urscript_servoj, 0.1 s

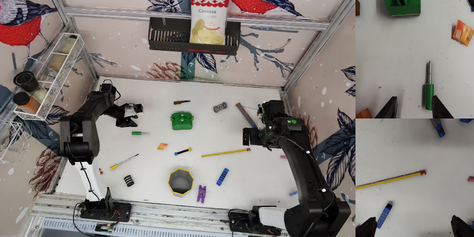R joints 5 79 75 -70 2 5, 285 -288 194, 26 0 -96, 0 -100 0, 89. L joints 7 115 85 -55 37 89, 399 250 86, 12 -57 -81, -99 -13 -6, 40. Camera -92 14 935, 53 3 -85, 8 -100 1
servoj([0.0938, 1.3756, 1.3162, -1.2196, 0.0348, 0.0854]) # right
rq_move(0) # right
servoj([0.1201, 2.0061, 1.4866, -0.9614, 0.6376, 1.5483]) # left
rq_move(140) # left

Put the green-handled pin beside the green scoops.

servoj([0.1554, 1.9973, 1.4610, -1.0384, 0.5687, 1.5966]) # left
rq_move(142) # left
